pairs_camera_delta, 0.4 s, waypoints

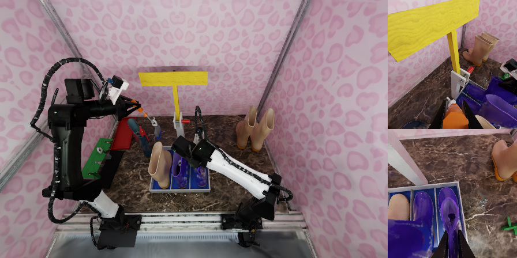R 29 108 723, 12 -1 99, 99 6 -12, 13. L -234 -100 611, 75 -20 64, 60 61 -52, 20. Camera 889, -2 -63 -78

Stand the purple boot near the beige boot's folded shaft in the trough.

R: position x=+4 y=+7 z=+5 rotation rx=+0.2 ry=-0.3 rz=-0.1 grip=-13 | L: position x=+0 y=+0 z=-1 rotation rx=-0.2 ry=+0.0 rz=-0.6 grip=-20
